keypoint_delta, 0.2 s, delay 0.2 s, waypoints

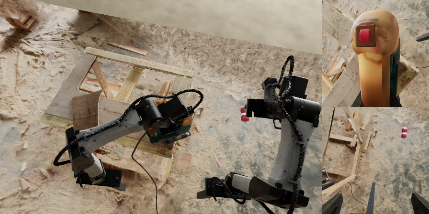R 396 657 343, 3 88 47, 100 1 -8, 94. L 48 728 318, 28 90 34, 36 23 -91, 29. Camera 1655, 1 88 47, 100 -1 0

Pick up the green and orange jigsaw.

R500500500 L506505504508512461482494533
